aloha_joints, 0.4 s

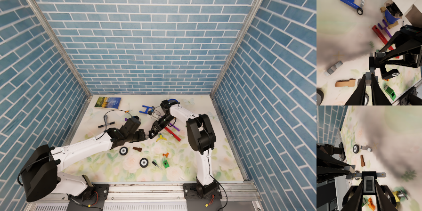R joints 24 122 93 -62 -48 -27, 317 -30 88, -31 68 -66, 64 -37 -68, 25. L joints -45 88 56 -22 -1 -46, 279 27 109, 43 -41 -80, -8 -90 42, 12. Camera -53 -58 801, 64 -1 -77, -1 -100 1
[-0.786, 1.538, 0.984, -0.385, -0.013, -0.799, 0.13, 0.412, 2.131, 1.624, -1.083, -0.837, -0.476, 0.27]

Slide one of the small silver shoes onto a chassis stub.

[-0.785, 1.554, 0.984, -0.365, -0.019, -0.799, 0.00, 0.409, 2.128, 1.618, -1.076, -0.838, -0.473, 0.00]
